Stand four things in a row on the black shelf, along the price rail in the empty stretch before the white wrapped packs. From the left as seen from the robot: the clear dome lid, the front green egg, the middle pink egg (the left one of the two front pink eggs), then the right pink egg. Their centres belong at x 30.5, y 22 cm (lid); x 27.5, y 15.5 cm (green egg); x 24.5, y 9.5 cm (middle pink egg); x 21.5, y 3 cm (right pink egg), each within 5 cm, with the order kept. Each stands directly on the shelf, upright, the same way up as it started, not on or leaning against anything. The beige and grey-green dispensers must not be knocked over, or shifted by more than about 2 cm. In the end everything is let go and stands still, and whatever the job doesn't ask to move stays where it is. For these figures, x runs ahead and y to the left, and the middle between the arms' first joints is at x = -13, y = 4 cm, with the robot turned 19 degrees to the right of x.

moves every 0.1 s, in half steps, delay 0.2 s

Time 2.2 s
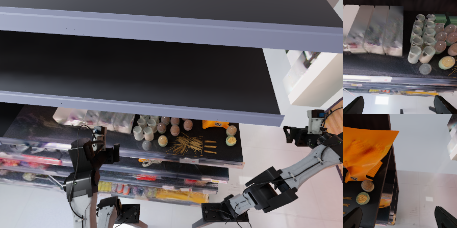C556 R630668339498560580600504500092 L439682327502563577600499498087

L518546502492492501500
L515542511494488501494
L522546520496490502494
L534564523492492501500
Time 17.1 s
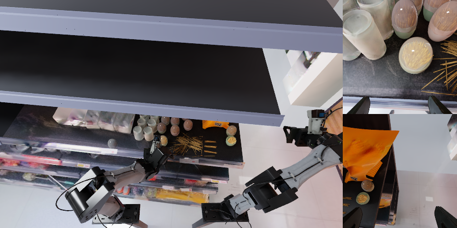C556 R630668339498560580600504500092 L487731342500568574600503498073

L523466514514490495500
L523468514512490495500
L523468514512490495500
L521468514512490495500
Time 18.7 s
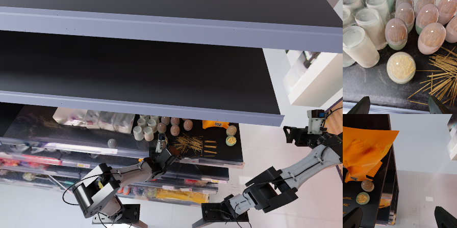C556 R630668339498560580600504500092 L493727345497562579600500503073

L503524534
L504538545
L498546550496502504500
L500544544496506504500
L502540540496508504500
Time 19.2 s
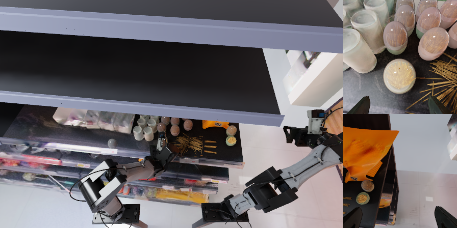C556 R630668339498560580600504500092 L494730350496560580600498506073

L503534532496508504500
L503530528496508504500
L504524520496508504500
L503520516496508502500
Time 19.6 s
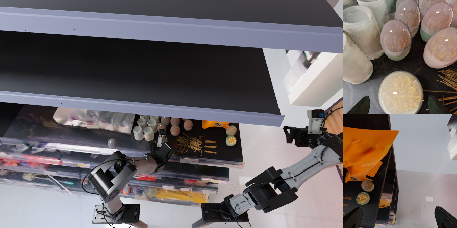C556 R630668339498560580600504500092 L494735356496560580600499506073

L503516510496506502500
L503512508496506502500
L503510506496506502495
L500510504496506502495
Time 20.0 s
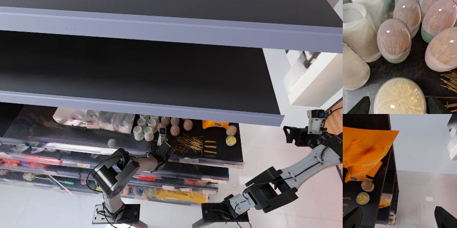C556 R630668339498560580600504500092 L494737358496561579600499505073

L500512504496506502492
L498512502496504502492
L500510502498504502492
L502504500498504500492
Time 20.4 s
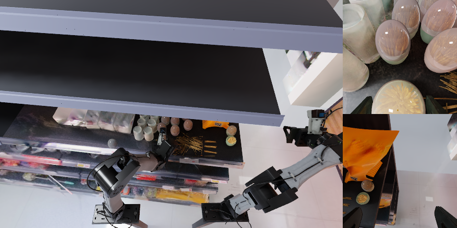C556 R630668339498560580600504500092 L494737359496561579600499505066

L500504500500502500492
L498502500500500500492
L498502498500500500492
L496504498500500500492
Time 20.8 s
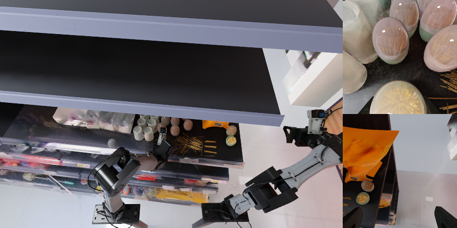C556 R630668339498560580600504500092 L494738359498562579600500503053

L496504498500500500495
L496504498498500502495
L495498490498498502506
L495488484
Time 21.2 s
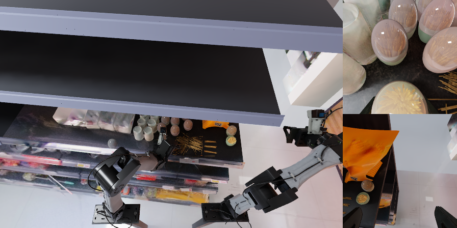C556 R630668339498560580600504500092 L495738360499561579600499503051

L497468472
L497452462
L500452472504498496500
L501458488509496493500
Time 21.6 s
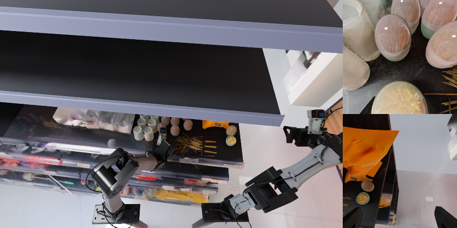C556 R630668339498560580600504500092 L493737357497564577600503502051

L495476493507494495500
L495486493504494496500
L495484493504494496500
L495484493504494498500
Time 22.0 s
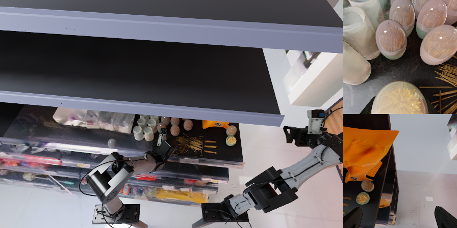C556 R630668339498560580600504500092 L494734355498564577600501501051

L496484496504496498500
L498488498
L498496498
hold
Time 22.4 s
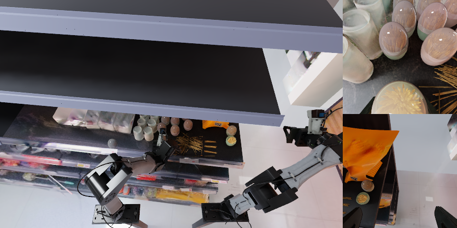C556 R630668339498560580600504500092 L494732355497562578600500503051

hold
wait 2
L470498499
L440496499500498500500
L438494500
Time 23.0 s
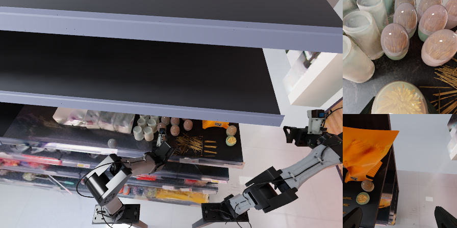C556 R630668339498560580600504500092 L493732354497562578600500504051

L435492506500500500500
L433498504
L423498503498504500500
L446500501498506500500
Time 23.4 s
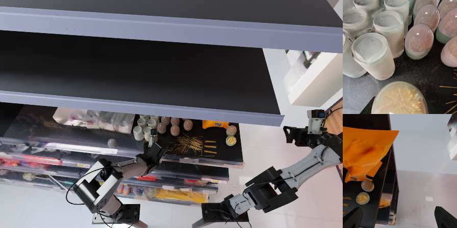C556 R630668339498560580600504500092 L481731353493561579600500509051

L449500504498508500500
L443502507498508500500
L427502508498506502500
L449500506498510502500
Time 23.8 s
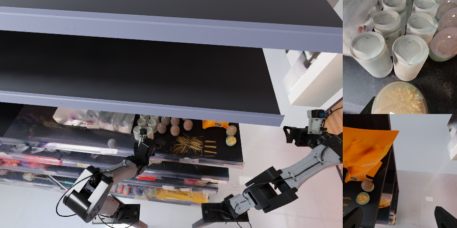C556 R630668339498560580600504500092 L469730354491561578599499512051

L453502508498512502500
L447502513498512500500
L438504515498508500500
L453504512498510500500
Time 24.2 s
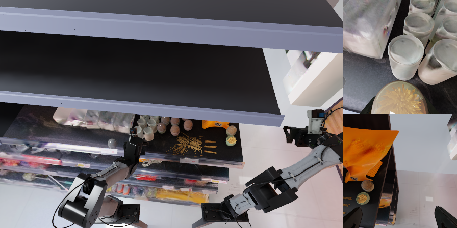C556 R630668339498560580600504500092 L456730354489562578599499515051

L473514510500514500500
L483522509500514500500
L488530505498514500500
L490538501494512499500
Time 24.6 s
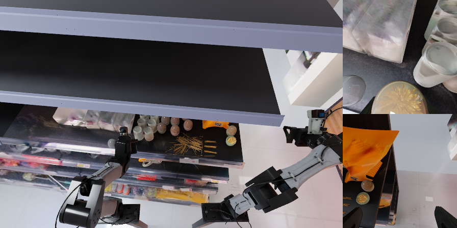C556 R630668339498560580600504500092 L447730356486561578598500518051

L494534501494512499500
L496530502494510499500
L496528502494510499500
L496528502494508499500
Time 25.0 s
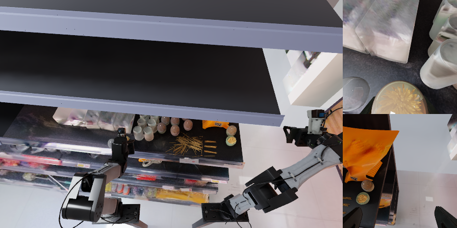C556 R630668339498560580600504500092 L443733357488560579599499516051

L494526503496508500500
L498524502496508500500
L500520500496508500500
L504516500496508500500
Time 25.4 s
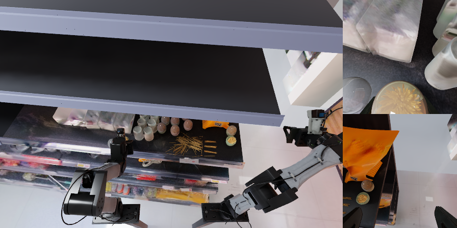C556 R630668339498560580600504500092 L441735357488561578599499516051

L504512500496508500500
L504512500496508500500
L504512502496508500500
L506510503498506500500
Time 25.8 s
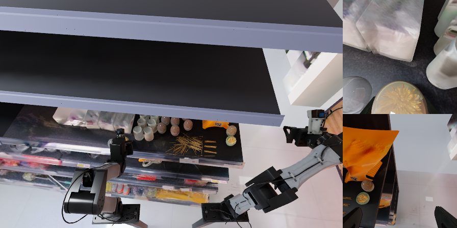C556 R630668339498560580600504500092 L441736357488561578599499515051

L506504503
hold
hold
hold
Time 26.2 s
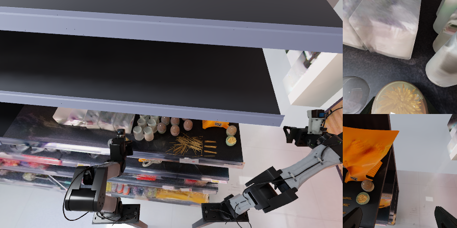C556 R630668339498560580600504500092 L441738357490562578599500513051

hold
hold
L500500500500500500518
L498500500500500500518
L498500498500500500510
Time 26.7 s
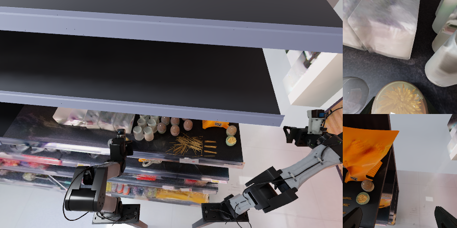C556 R630668339498560580600504500092 L442738357491562578599500512054

L498498498
L500478480
L501456462
L515426449
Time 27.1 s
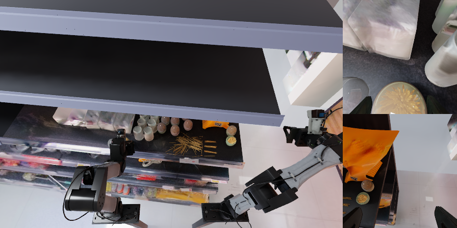C556 R630668339498560580600504500092 L442738357491563577599500512068

L527410446508500499500
L551434464508496499500
L565454488508490499500
L570474500504486498500
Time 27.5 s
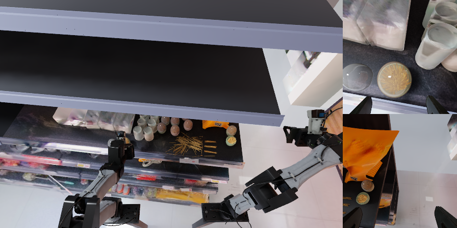C556 R630668339498560580600504500092 L446728348493564577600500508068

L541474508506480499500
L541474514508478497500
L551476515506478497500
L567478516506480497500
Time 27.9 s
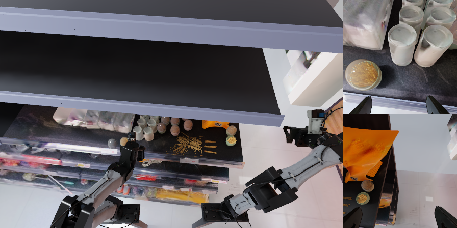C556 R630668339498560580600504500092 L458726346495564577600501506068

L547476516508480497500
L546476520508480497500
L556480523508480499500
L574480527508482497500
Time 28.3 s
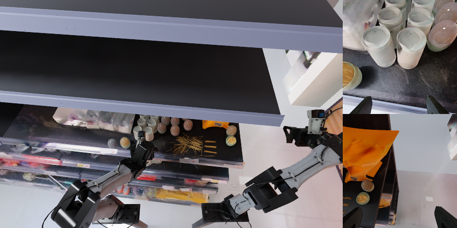C556 R630668339498560580600504500092 L470726347493564576600501509068

L552480521508484497500
L550480525510484497505
L558482527508484497505
L574488531508486497500
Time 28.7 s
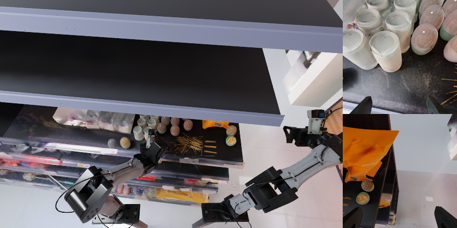C556 R630668339498560580600504500092 L481726349490564576599502511069

L556486523508486497500
L556486525508486497500
L562486530508486497500
L571488532508488497500
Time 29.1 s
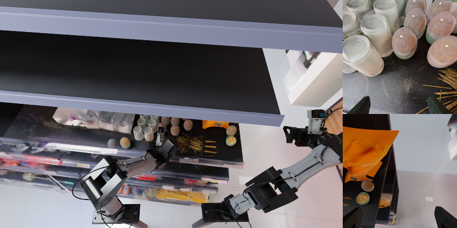C556 R630668339498560580600504500092 L492727353488564576599502514072

L558488525508488499500
L546486522508488499500
L538486521508490499500
L534486519508490497500
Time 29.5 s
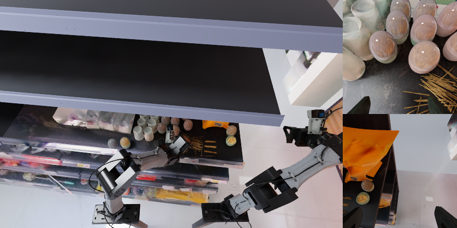C556 R630668339498560580600504500092 L503728357487564575599502516072

L529488517508492499500
L525488512506492499500
L519488512506492501500
L519488510506492501500
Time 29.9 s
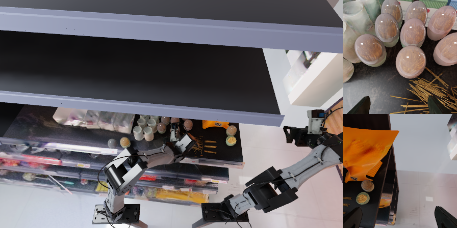C556 R630668339498560580600504500092 L509728359486564576599501517072

L519488510506492501500
L517490510506494501500
L515488509508494501500
L509488507508494501500
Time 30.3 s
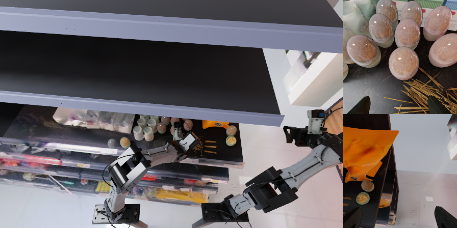C556 R630668339498560580600504500092 L512729360486564575598501518072

L508488505506494501500
L504486504506494501500
L504486504506494501500
L502488504506494501500
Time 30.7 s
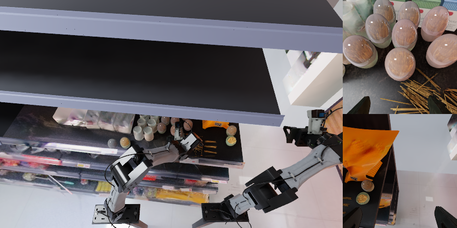C556 R630668339498560580600504500092 L513729361486564576598501518072

L502488504506494501500
L502490502506494501500
L500494502
hold
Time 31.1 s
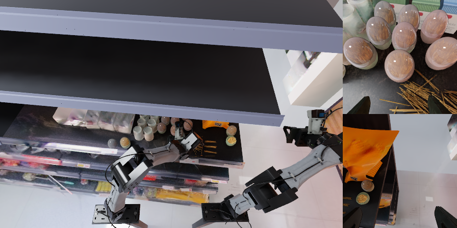C556 R630668339498560580600504500092 L513728361485563576598500519072

hold
hold
hold
hold
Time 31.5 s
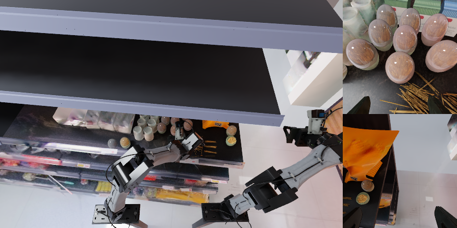C556 R630668339498560580600504500092 L513727362483561577598500521072

L499512516500498500500
L495524532500496500500
L492534543498494500500
L485536553498492500500
L487530553500494500500
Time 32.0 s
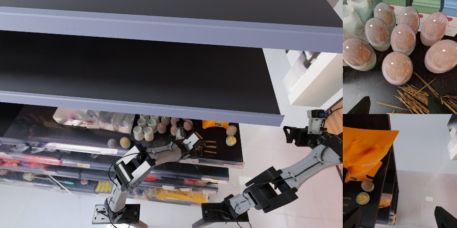C556 R630668339498560580600504500092 L514730363482561577598501522072

L492528545
L493524536
L493522532
L496516526
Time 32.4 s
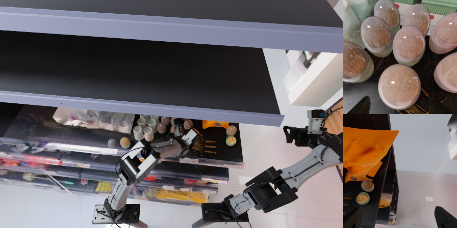C556 R630668339498560580600504500092 L512735370479561576596500527072

L498514520496506500500
L501510514496506498500
L501508512496506498500
L501506508496504500495
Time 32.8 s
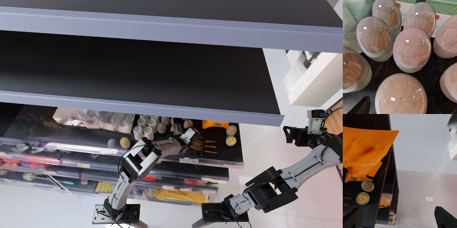C556 R630668339498560580600504500092 L511737374478560577596501528072

L501506506496504500495
L501504506498504500492
L500506504496504500492
L500506504498504500492
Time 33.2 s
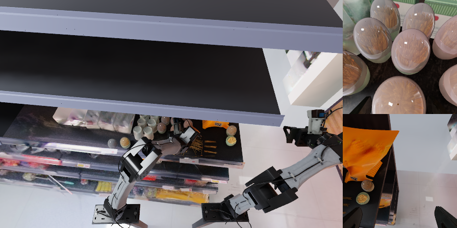C556 R630668339498560580600504500092 L511738375478561577596500527067

L500504502498502500492
L500504500498502500492
L498504498498502500492
L498504498500500500492
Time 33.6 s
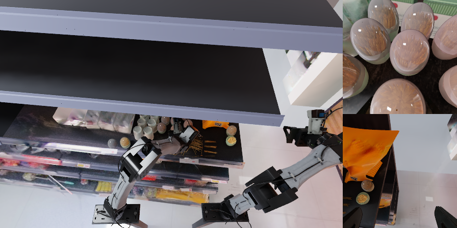C556 R630668339498560580600504500092 L511738376480561576597500526055

L498504498500500500495
L498504498500500500495
L499496492500500502506
L499488486
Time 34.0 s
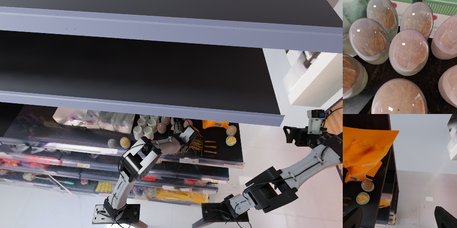C556 R630668339498560580600504500092 L512738376480561576597500525053

L500470472
L504452460
L505452468
L508454481507498493500
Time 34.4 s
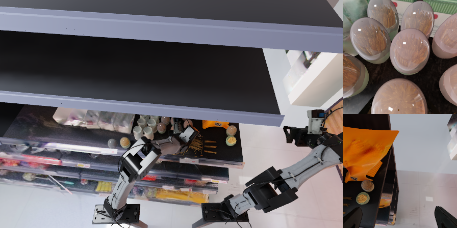C556 R630668339498560580600504500092 L511738374479562575597502525053

L503456492509496493500
L501458494509496493500
L501458494509496493500
L501458494509496493500
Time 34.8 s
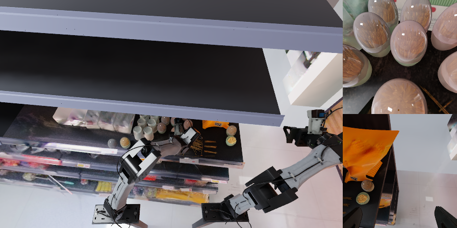C556 R630668339498560580600504500092 L512737372479564574597504524053

L500464496507496495500
L498478498504496498500
L498494500
hold
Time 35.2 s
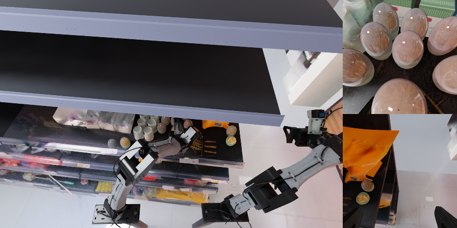C556 R630668339498560580600504500092 L512732371480562576597500525053

hold
hold
hold
hold
